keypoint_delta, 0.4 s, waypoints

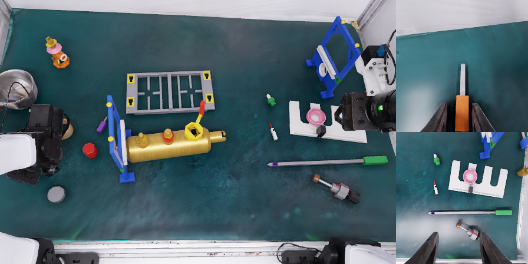R 334 499 291, 0 91 41, 100 0 1, 52. L -412 707 250, -71 70 12, 16 0 99, 28. Camera 724, 4 90 44, 100 -5 0

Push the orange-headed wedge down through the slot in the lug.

R500500500497501500506500500 L499501501502503496503503509
